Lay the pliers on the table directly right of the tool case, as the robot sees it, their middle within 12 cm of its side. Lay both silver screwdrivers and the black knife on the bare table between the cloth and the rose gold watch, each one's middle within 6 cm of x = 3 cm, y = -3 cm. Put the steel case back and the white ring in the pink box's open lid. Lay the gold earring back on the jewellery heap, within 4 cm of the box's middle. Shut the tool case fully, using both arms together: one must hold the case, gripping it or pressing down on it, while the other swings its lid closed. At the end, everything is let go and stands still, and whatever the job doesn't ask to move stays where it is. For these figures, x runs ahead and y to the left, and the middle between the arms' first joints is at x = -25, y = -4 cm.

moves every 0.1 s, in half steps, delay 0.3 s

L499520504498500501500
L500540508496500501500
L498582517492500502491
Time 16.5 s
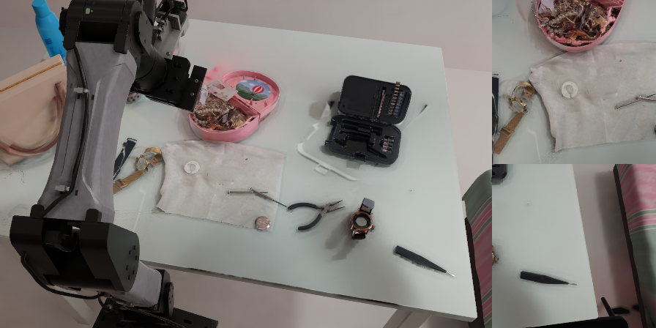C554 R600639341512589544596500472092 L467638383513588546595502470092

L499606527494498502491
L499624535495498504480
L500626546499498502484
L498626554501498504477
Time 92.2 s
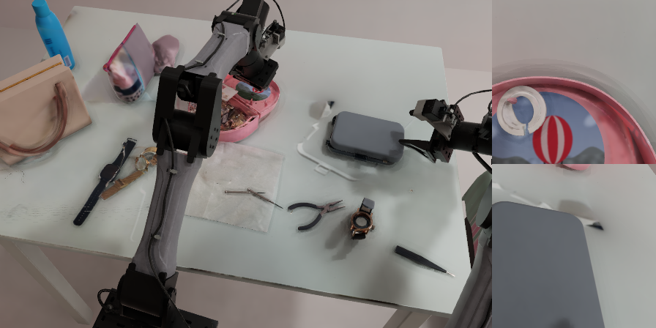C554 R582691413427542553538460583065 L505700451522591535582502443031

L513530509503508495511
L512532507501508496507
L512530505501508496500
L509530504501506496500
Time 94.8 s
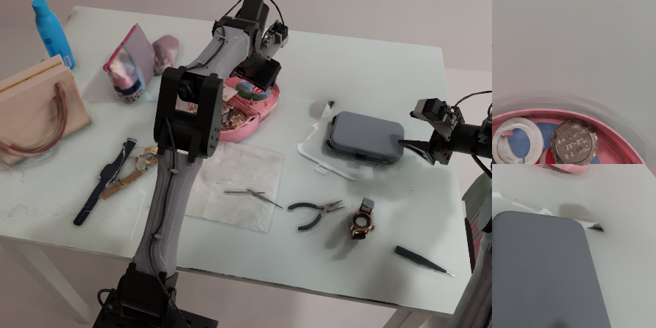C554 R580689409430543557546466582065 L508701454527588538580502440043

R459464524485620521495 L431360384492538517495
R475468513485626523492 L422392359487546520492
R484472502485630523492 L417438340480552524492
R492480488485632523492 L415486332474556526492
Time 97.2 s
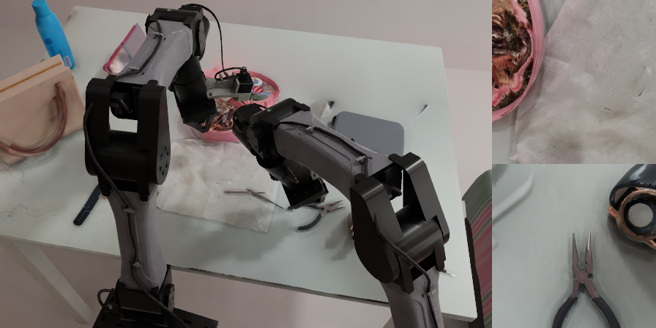C554 R533693370546587518532502405041 L475683404512599505531501405021

R511490503502498493500
R507492504
R503494503
R501496502
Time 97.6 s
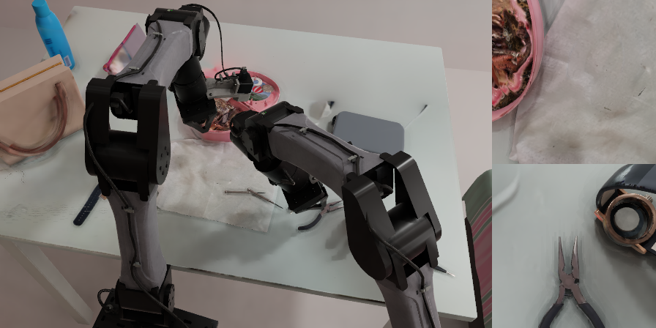C554 R534695368551585515532498405041 L475683404512599505531501405021

hold
hold
R505506505
R511514509
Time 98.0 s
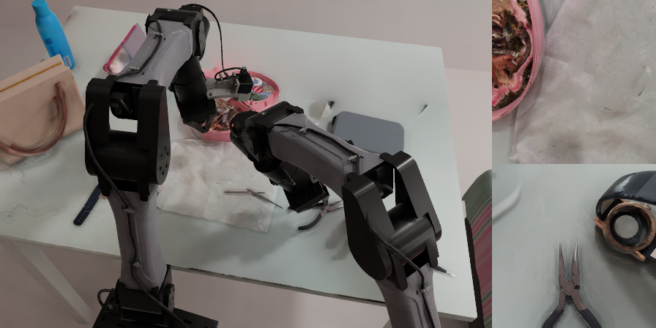C554 R535694369552584516532498405041 L475683404512599505531501405021

R523526515501496502500
R528540519502494501500
R531540521503494503500
R521530525505496505500
R509514525508496506500
R501506520508496506500
R501516512505496505500
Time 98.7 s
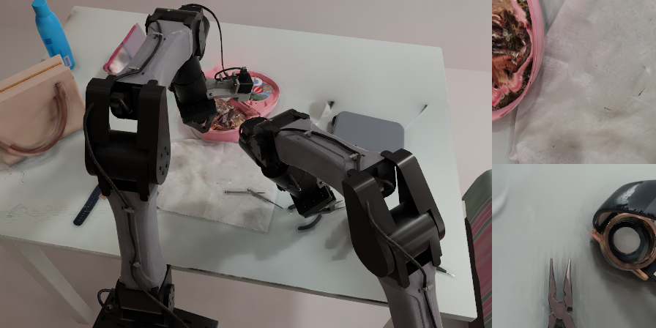C554 R539700369553583514534494406041 L475683404512599505531501405021

R503526510505498503500
R504534507
R503540510505498503500
R502542508
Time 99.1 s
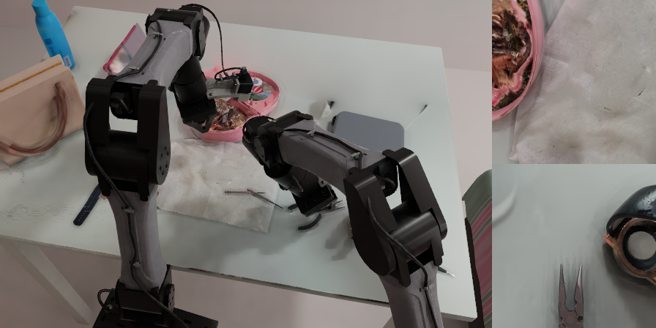C554 R540701370552584516535496406041 L475683404512599505531501405021

R503542510
R502542508
R502544508
R504540505
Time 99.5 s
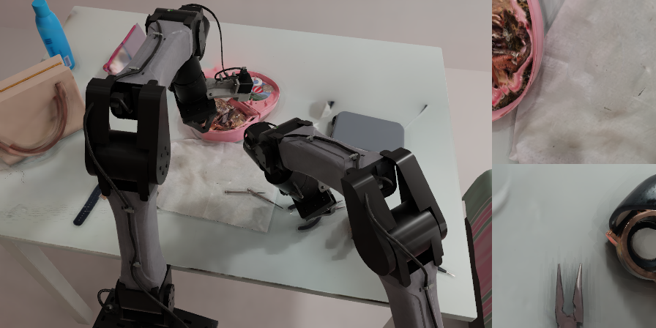C554 R540705370552584517535497406041 L475683404512599505531501405021

R504534505
R504526505
R505524503
R505524503
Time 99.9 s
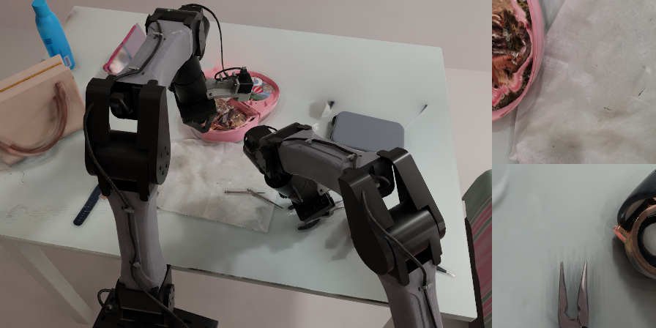C554 R540707371551584518535499406041 L475683404512599505531501405021

R505522503
R503514503
R502504501
hold
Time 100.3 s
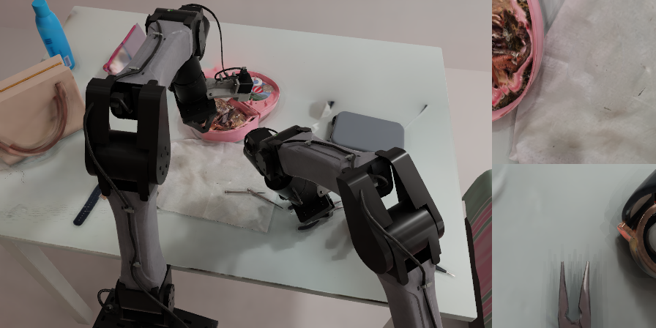C554 R540709371551584518536498407041 L475683404512599505531501405021

hold
hold
hold
R499498498
